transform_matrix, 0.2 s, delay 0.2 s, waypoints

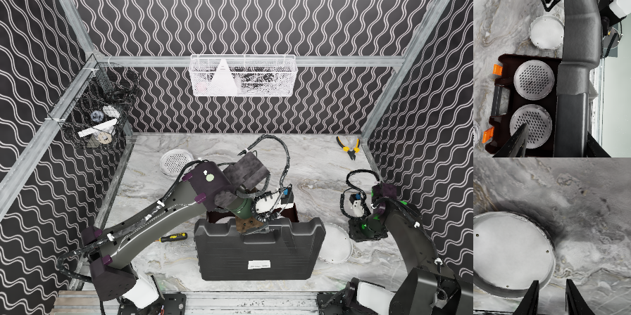R 199 -354 81, 15 2 -99, 9 -100 -1, 30. L 158 -21 276, 1 -52 -85, -100 -9 4, 53. Camera -123 48 879, 64 0 -77, 0 -100 0
right matrix: 0.984 0.087 0.153 0.199 0.085 -0.996 0.021 -0.354 0.155 -0.007 -0.988 0.081; gripper: 0.030
left matrix: 0.098 -0.995 0.012 0.158 -0.850 -0.090 -0.519 -0.021 0.517 0.040 -0.855 0.276; gripper: 0.053

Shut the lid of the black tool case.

right matrix: 0.985 0.083 0.152 0.199 0.082 -0.997 0.013 -0.353 0.152 0.000 -0.988 0.080
left matrix: 0.132 -0.969 -0.211 0.208 -0.864 -0.008 -0.504 -0.021 0.486 0.249 -0.838 0.236; gripper: 0.067
